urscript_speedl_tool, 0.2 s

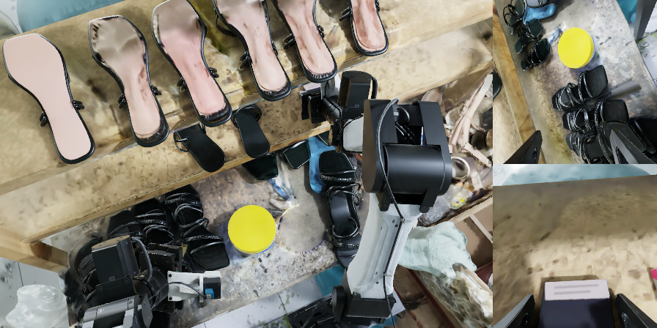R 172 801 519, -22 57 79, 96 0 27, 80. L -124 767 106, 33 82 46, -1 49 -87, 69. Camera 1056, 0 92 38, 100 0 0

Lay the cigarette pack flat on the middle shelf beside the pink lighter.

speedl(in_tool([0.001, -0.014, -0.071, 0.11, -0.02, -0.04]), a=5) # right
rq_move(38) # right
speedl(in_tool([0.000, 0.000, 0.000, 0.00, 0.00, 0.00]), a=5) # left
rq_move(68) # left
